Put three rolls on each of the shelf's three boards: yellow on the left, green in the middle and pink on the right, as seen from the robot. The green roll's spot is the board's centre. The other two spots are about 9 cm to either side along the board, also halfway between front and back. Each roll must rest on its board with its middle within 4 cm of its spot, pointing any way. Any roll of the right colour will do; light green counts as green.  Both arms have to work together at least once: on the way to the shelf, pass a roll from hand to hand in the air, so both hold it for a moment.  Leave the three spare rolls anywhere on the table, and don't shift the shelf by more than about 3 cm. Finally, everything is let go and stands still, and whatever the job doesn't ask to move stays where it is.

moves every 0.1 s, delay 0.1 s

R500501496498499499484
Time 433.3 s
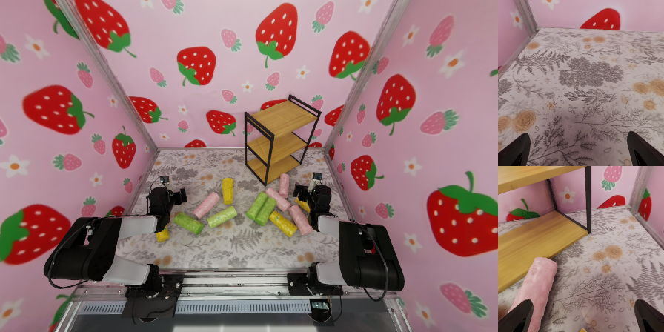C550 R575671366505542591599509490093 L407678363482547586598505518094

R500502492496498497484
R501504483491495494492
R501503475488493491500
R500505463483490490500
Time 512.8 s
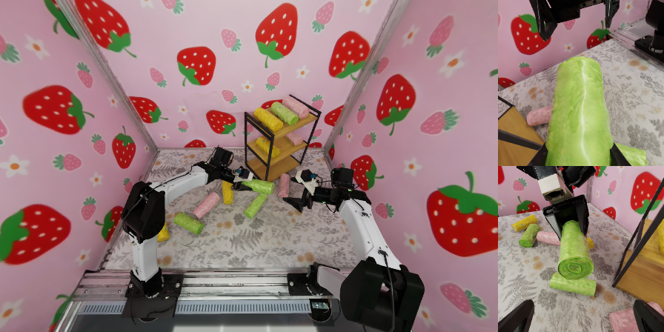C550 R539638339414534538540498592091 L512649351592535482470530410042

R483508499495501501500 L500491491499505496490
R492507501496503500500 L500491491498504496490
R497507500496503500500 L500491491498504497490
R499508498496503499500 L500491491498504497490
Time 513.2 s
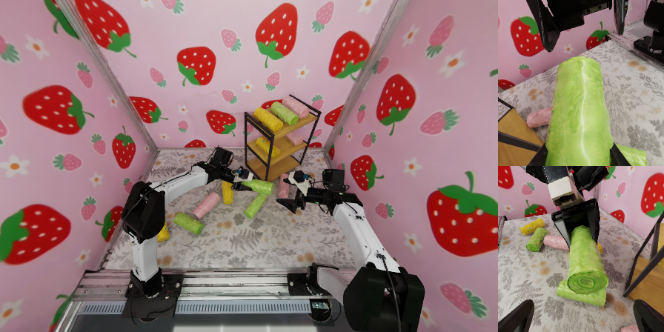C550 R535638340413533537539499592091 L513649351592535481470531410042

R499509497496503499500 L500491492498504497490
R499509496496502499500 L500491492498504497490
R499509495496502498500 L500491492498504497490
R499509495496502498500 L500491492498504496490
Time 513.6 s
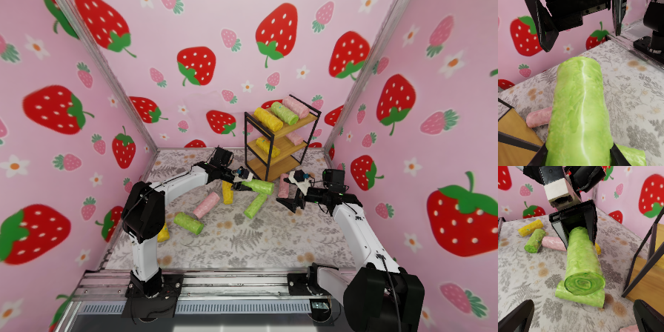C550 R535638340413532538540499592091 L512649351592535481470531410042

R499509495496502498500 L500491492498504496490
R499509495496502498500 L500491492498504497490
R499509495496501499500 L500491492499504497490
R499509495496501499500 L500491492499504497490
R499509495496501499500 L500491492499503497490
R499509495496501499500 L500491493498503497490
R499509495496501499500 L500491493498503497490
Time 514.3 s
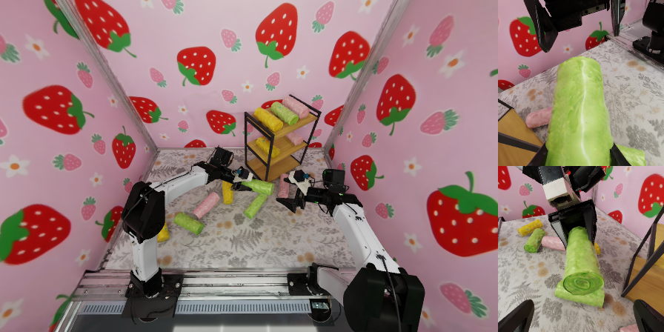C550 R535639340413533538540499592091 L512649350592535481469531410042

R499508495496501499500 L500491493499503497490
R499506496497501499500 L500491493499503497490
R499503497497501499500 L500491493499503497490
R499503498 L500491492498503497490
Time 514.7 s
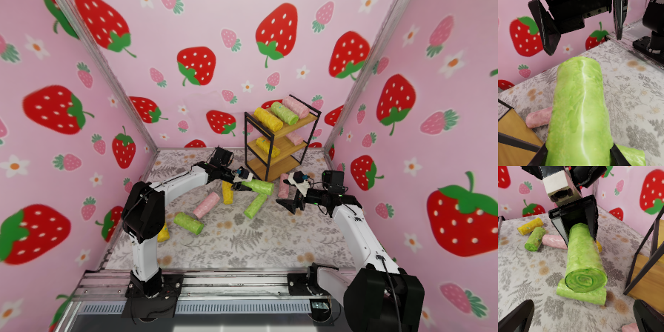C550 R535640339414534538540500591091 L512649350592535481469531410042

R499502498 L500491493499503497490
R500502498 L500491493499503497490
R500502498 L500492493499503497490
R500502498 L500492493499503497490
R500501498 L500492493499503497490
R500502498 L500492493499503497490
R500502498 L500492494499503497490
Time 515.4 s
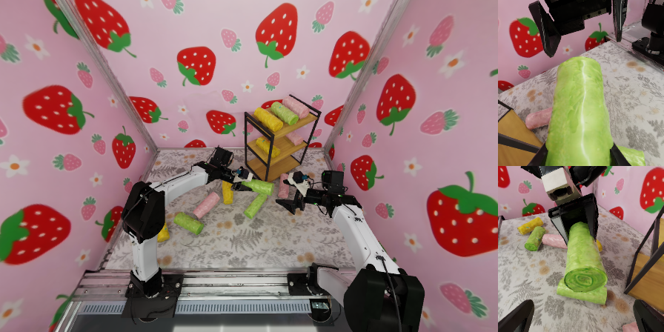C550 R535640339414534538541501591091 L512649350592534480469531410042

R500501498 L500493494499502498490
R500501498 L500494496
R500502498 L500495497
R500501498 L500495497
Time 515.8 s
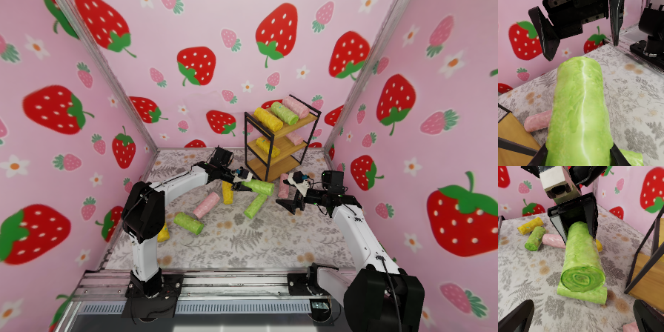C550 R535640339414534538541501591091 L513648349592533479468530410042

R495505502 L500497498
R491510505499500501500 L500498499
R482515510 L500498499
R477516515500500501500 L500498499
R477512519 L500498499
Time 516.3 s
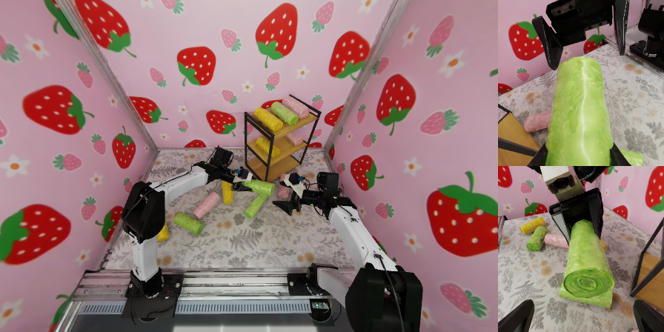C550 R529644339413534535538503593091 L513648349592533478468530410042

R480507520
R485503518502503501500
R488502515502503501500
R493502512501503501500
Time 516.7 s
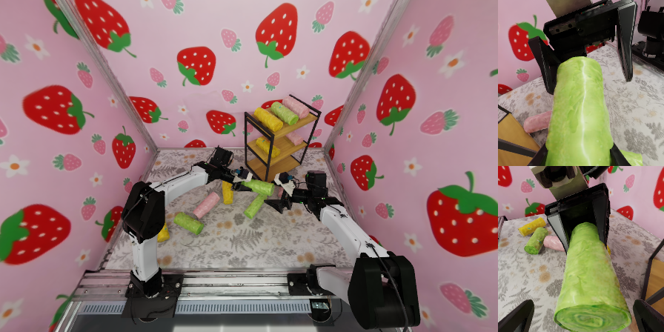C550 R523646343412533534537502593091 L513648349592533478468530410042

R495502510500503500500
R497502508500503500460
R498503506500502500460
R499503505500502500460
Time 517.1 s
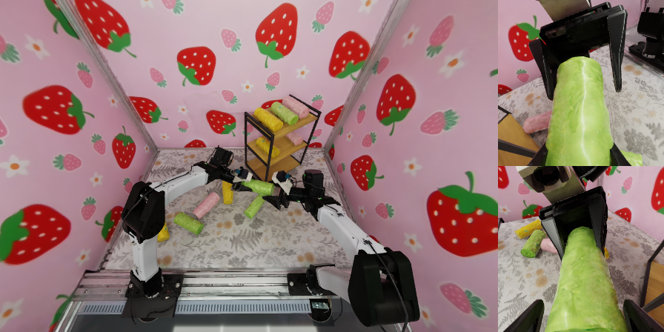C550 R521646344413533536539502592053 L513648349592532478468530410042

R499503504500501500464
R499503503500501500471
R499503503499501500473
R500503503499501500473
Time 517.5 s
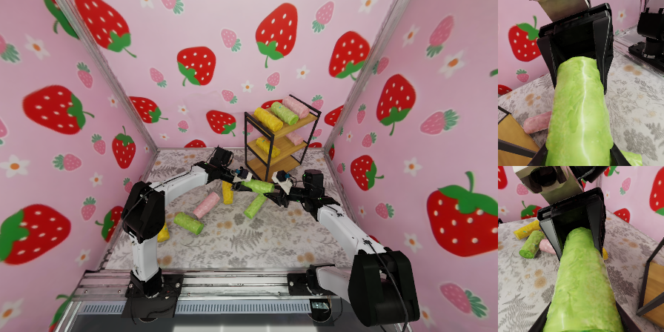C550 R521646344413532536539502592044 L512648349592532478468530410042

R500503503499501499473
R499503503 L500500500501499501540
R499503503 L500500500501499501540
R500503503 L500500500500499501530
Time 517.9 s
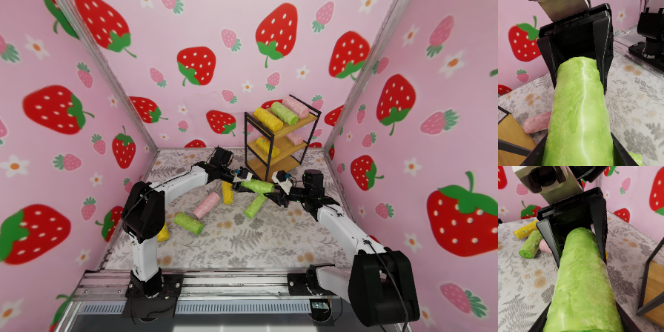C550 R521646345413533536539502592044 L512648349592532478468530410080

R500503503
R500503503
R500502503
R500502503
R500502502 L494498502
R500502502 L487496503
R506503503499503501490 L474492507499498502500
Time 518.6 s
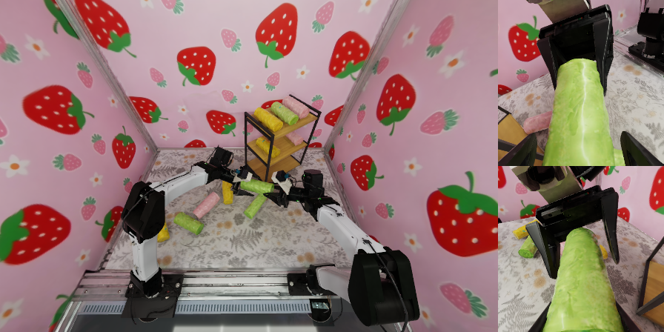C550 R521646345413533536539502592044 L512648349592533478468529410081

R513504503499505501490 L462488511498497503500
R527505504498509502490 L462489512493493508500
R539502505499513504490 L466494509487490513500
R553496506501518506490 L476504505480485518500
